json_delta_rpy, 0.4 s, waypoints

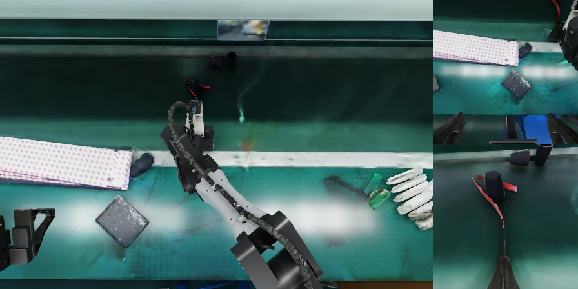R 568 55 9, 86 -5 -51, -7 -100 -1, 1. L 280 294 301, 46 -1 -89, 1 -100 1, 93. Camera 252 1 683, 35 0 -94, 1 -100 0

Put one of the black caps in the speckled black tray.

{"right": {"position": {"x": -38.2, "y": -6.3, "z": 6.9}, "rotation": {"roll": -0.5, "pitch": -0.5, "yaw": -1.5}, "grip": 0.00}, "left": {"position": {"x": 40.2, "y": -5.9, "z": -30.3}, "rotation": {"roll": -0.5, "pitch": -1.0, "yaw": -3.0}, "grip": 0.99}}
